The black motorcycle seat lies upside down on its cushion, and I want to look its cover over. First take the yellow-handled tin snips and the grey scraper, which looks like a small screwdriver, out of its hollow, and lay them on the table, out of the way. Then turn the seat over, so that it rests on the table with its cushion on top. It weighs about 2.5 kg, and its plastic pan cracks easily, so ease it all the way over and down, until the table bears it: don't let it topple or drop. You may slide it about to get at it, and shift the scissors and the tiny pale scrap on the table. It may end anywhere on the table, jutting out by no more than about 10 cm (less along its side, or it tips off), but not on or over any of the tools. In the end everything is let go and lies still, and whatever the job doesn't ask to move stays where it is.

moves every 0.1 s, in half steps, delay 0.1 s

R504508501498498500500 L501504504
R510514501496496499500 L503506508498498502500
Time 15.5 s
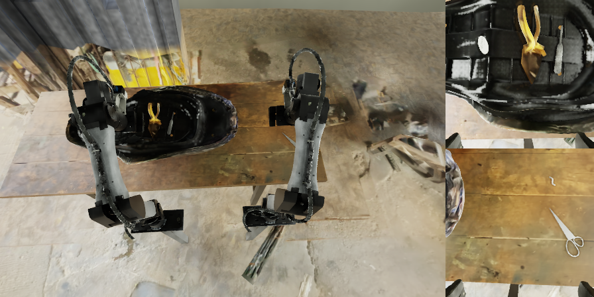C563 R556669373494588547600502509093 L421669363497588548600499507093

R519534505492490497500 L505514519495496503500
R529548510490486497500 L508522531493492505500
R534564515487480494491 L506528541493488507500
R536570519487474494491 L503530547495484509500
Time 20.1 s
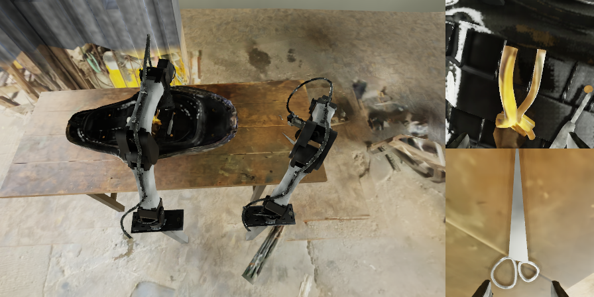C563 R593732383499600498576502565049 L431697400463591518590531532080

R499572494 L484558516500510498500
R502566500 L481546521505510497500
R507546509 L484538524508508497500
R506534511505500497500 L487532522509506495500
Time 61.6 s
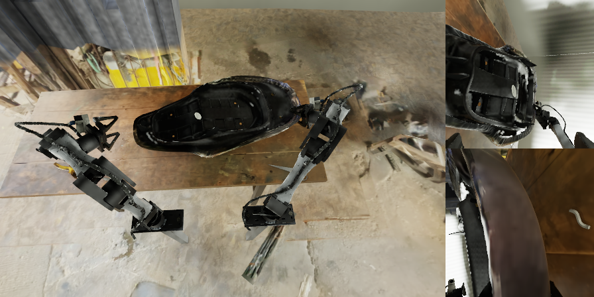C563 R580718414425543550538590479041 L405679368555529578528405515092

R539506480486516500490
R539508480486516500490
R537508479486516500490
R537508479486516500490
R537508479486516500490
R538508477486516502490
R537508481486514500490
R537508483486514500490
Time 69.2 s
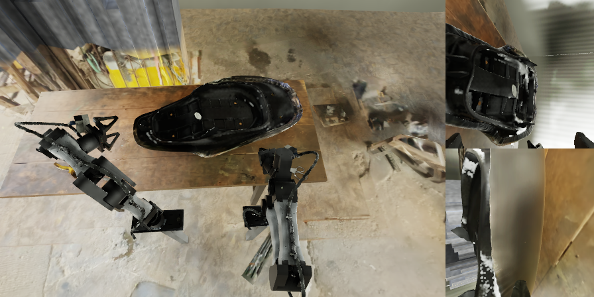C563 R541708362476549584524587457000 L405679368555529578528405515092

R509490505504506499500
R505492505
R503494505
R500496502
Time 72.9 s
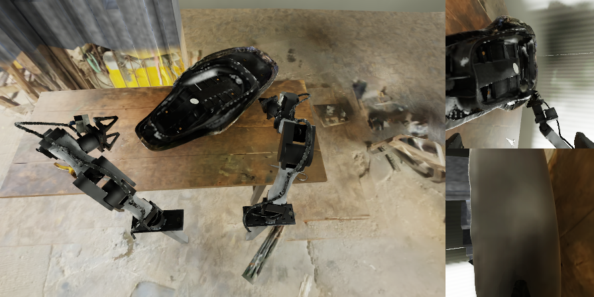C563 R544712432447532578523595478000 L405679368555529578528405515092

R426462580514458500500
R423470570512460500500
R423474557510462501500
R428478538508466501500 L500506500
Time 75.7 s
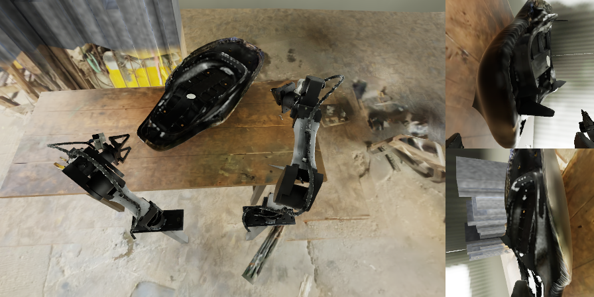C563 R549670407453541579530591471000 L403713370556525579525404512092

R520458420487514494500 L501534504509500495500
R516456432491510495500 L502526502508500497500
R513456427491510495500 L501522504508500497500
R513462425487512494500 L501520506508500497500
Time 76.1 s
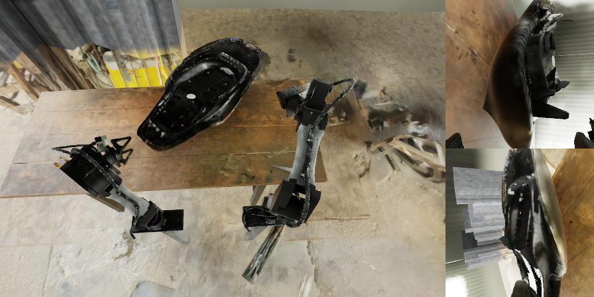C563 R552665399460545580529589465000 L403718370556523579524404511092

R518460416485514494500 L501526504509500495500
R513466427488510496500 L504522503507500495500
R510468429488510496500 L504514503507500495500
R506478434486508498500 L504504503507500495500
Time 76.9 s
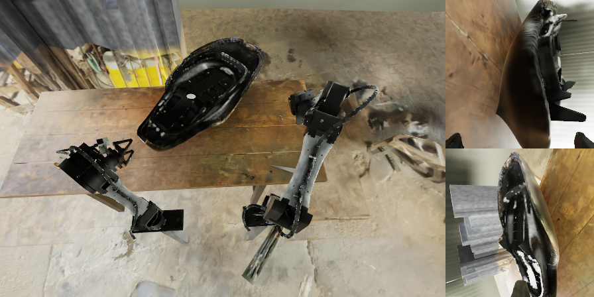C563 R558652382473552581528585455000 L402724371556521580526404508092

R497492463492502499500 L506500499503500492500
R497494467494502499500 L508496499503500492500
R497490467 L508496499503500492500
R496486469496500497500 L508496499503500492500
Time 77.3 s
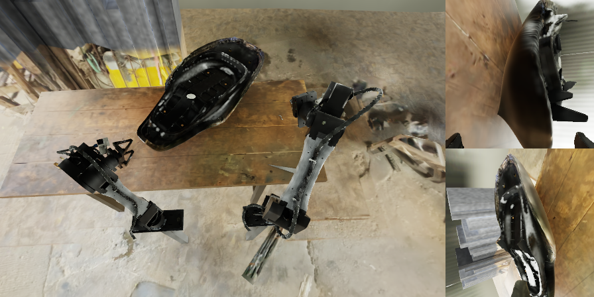C563 R559651378475554580527584453000 L402725371556521580526404508092

R496484469 L506496499503500494500
R496486471496500497500 L504498501
R495496477
R492500483
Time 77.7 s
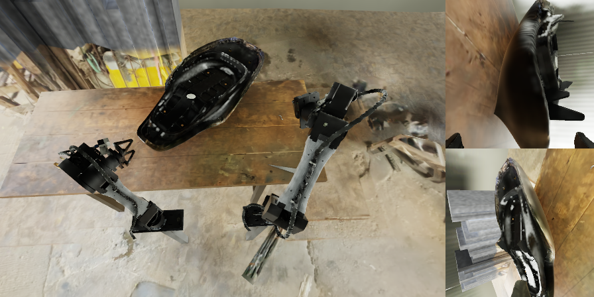C563 R560648375477554581527583452000 L403724371556519581523403506092

R492502485
R494500487
R494498487
R494498489
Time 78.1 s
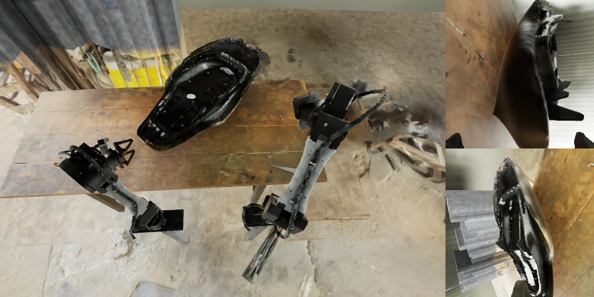C563 R560649375477555580527583451000 L403724371556518581523403506092

R494496489
R495496493
R497498495
hold
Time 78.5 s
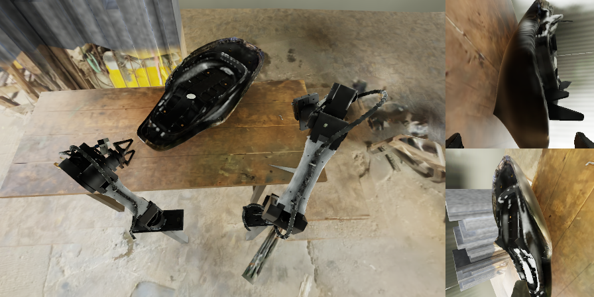C563 R559648374477556580527582450000 L403724371556518581523403506092

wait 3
L511504506498504500500
L521508509498510500500
L543514523496520499500
L556518532498528502500
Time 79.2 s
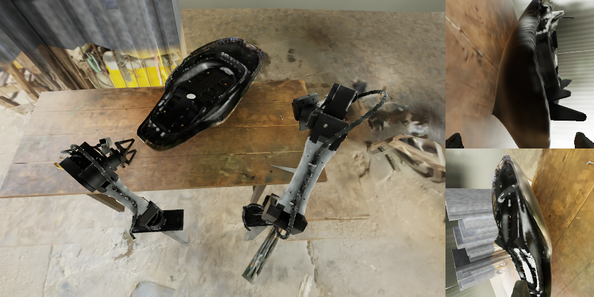C563 R559648373477556579528582450000 L405725372559518579522403506092

L557512539499530504500
L549508538501526506500
L536506530501520506500
L527506524501516506500
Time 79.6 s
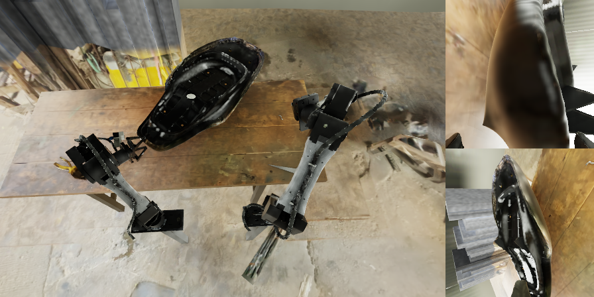C563 R559648373477556579528582450000 L415728377570518569521402504092

L519504521501512506500
L515504518501510504500
L512502516501508504500
L508502517501508504500
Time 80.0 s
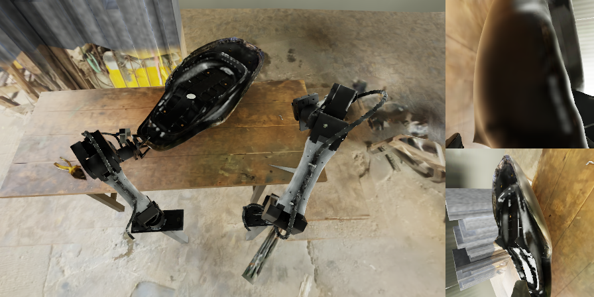C563 R559648373477556580528582450000 L420729380575518563522402502092

L504502513501506506500
L506504511501506506500
L509504509499506506500
L508506511499506506500
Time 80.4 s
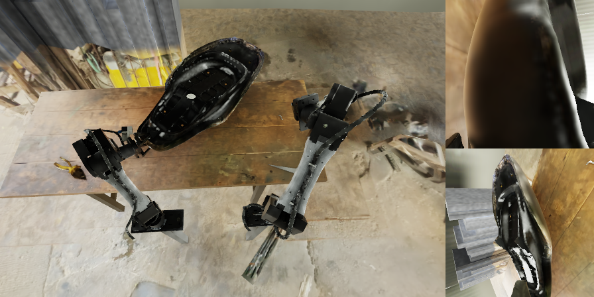C563 R559648373476556580528582450000 L422729382577518561522402501092

L504506511501504506460
L503506508499504506460
L503504507498504502460
L503502505498502502460
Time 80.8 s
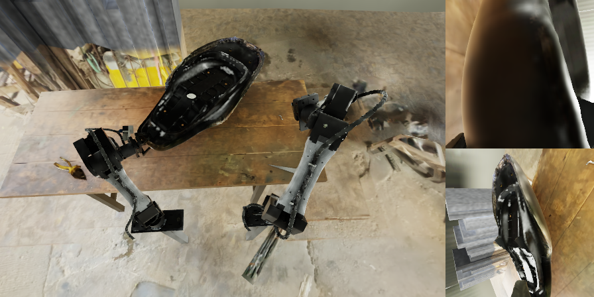C563 R559648373476556580528582450000 L422729383578518560523403499084

L503502505498502502460
L503502505
L503502505
L503502505
L503502505
L503502505
L503502505
L503502505
L503502505
L503502505
L503502505
L503502505
L503502505
L503502505
L505490505497502506490
L507478507496504512490
L511456510497504520490
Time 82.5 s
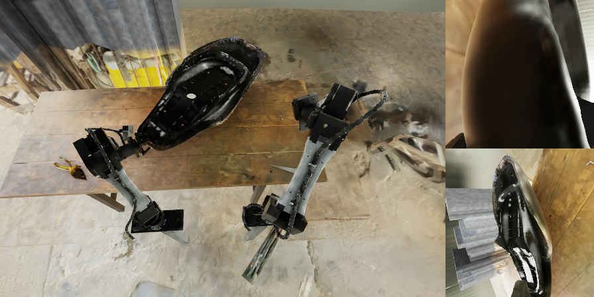C563 R559648374476556580528582451000 L422729383578518560523403499084

L515434510498504530490
L523410511500504542490
L529400508505504551490
L536396505515506561490
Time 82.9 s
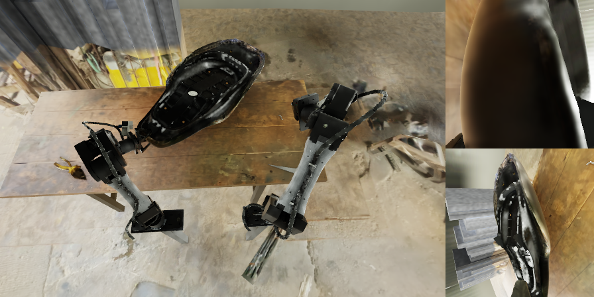C563 R559648374476556580528582451000 L424721383577527558529404505084

L540392506524508568490
L544392506536510574490
L543390510545514579490
L542392514553516583490
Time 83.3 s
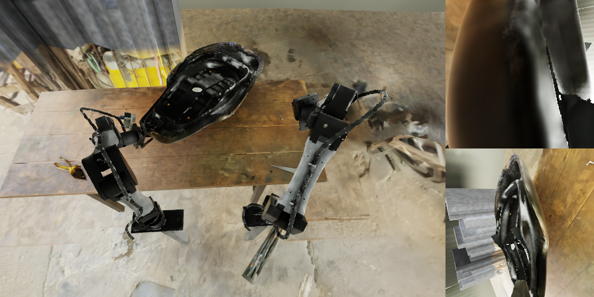C563 R559648374476556580528582451000 L432707380571544555545412511083

L542392516556518583490
L542394516557520581490
L540394516557520577490
L540394516558522573490
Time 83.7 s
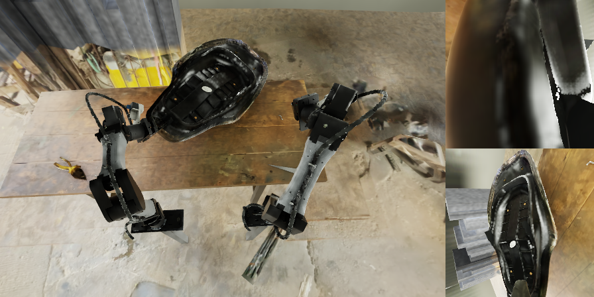C563 R559648374476556580528582451000 L441696379560557556569428498083

L538394516558522571490
L540386518561524570490
L539360526570526571490
L519358537572522559490
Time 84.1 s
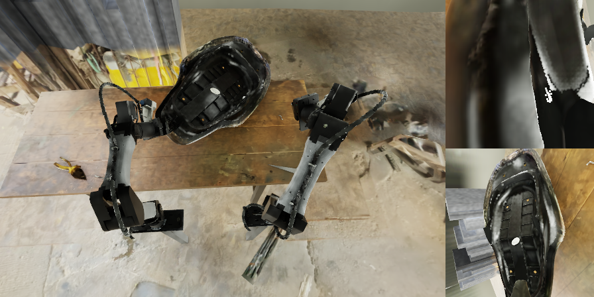C563 R559648374476556580528582451000 L450693376551568553583445490082

L519352539578526558490
L524350540580532558490
L519358537575530552490
L525352538579534554490
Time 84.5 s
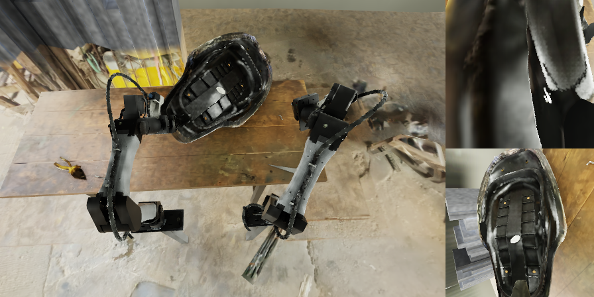C563 R559648374476556580528582451000 L454686376543572555590461481082

L533348535581538554490
L527354534576534546490
L534350533580540548490
L539346534582544548490
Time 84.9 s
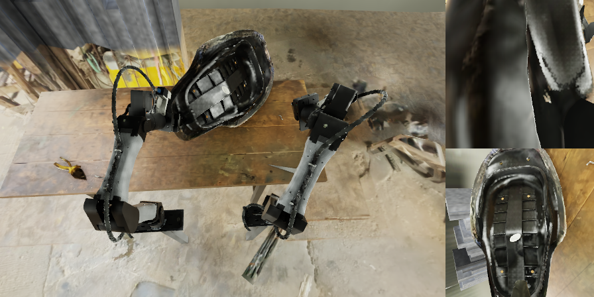C563 R559648374476556580528582451000 L456681377535573558593477472082

L535352534578542544490
L529360535574540535490
L538356532576544535490
L536360532572542531490
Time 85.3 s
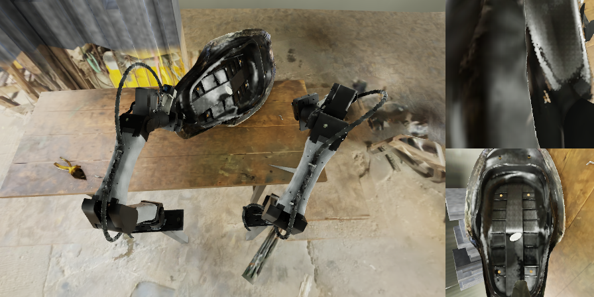C563 R559648374476556580528582451000 L458677378530573561593490465082

L534362531573542529490
L544354531576548535490
L542358528572546531490
L540360528571544527490
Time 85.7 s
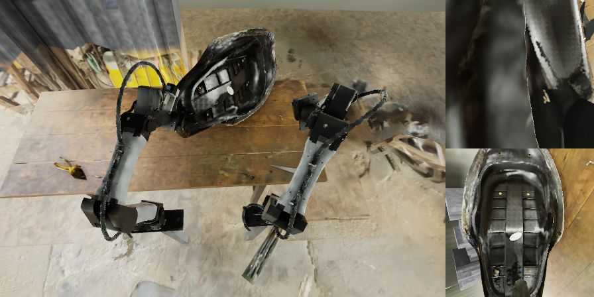C563 R559648374476556580528582451000 L459675378527573563592499461082

L549356527574550531490
L547360525571548527490
L547362525569546524490
L555356522575552529490
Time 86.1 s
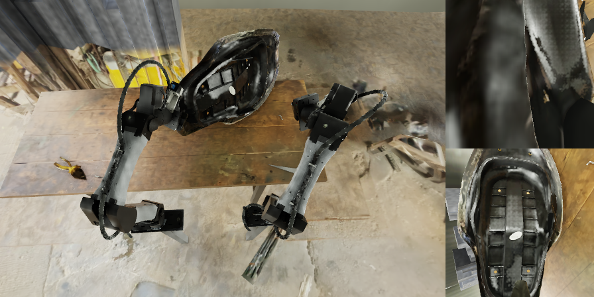C563 R559648374476556580528582451000 L460673379525572565590507457082

L556358520571550525490
L553362522569548522490
L549366521564546518490
L560358521569554522490
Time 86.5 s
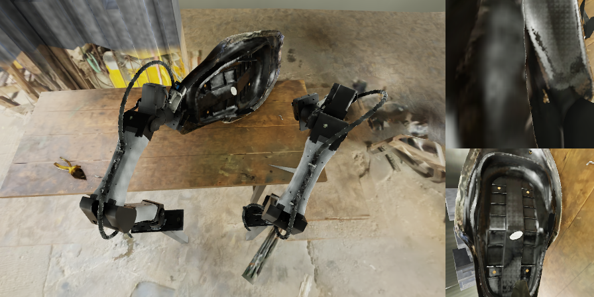C563 R559648374476556580528582450000 L461671380523571567587516453082

L558358519569552522490
L558362517568550520490
L556366516564548516490
L564356516571556525490
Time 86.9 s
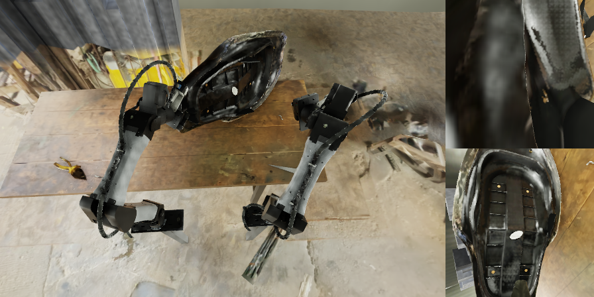C563 R559648374476556580528582450000 L462670380522570568585521451082

L564358516569556522490
L562360517570556520490
L558366515564554516490
L569360512569560522490
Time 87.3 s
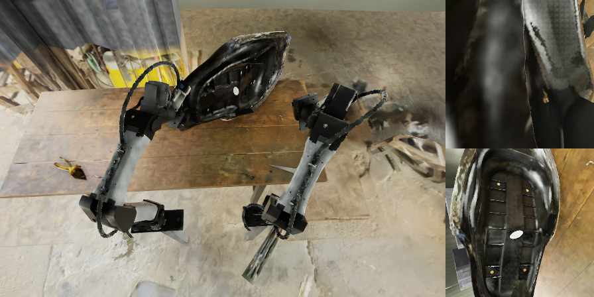C563 R559648374476556580528582450000 L462668381521568570582527449082

L569362510568558520490
L568364508566556518490
L564370507561554513490
L572366505566560520490
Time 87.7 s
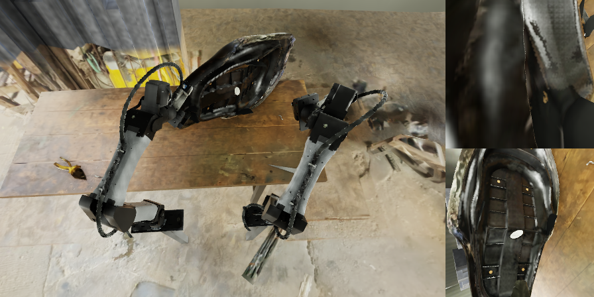C563 R559648374476556580528582450000 L463666382521566572578534447082

L572368503564558518490
L572368503562556517490
L577368499566564522490
L575372497562560517490
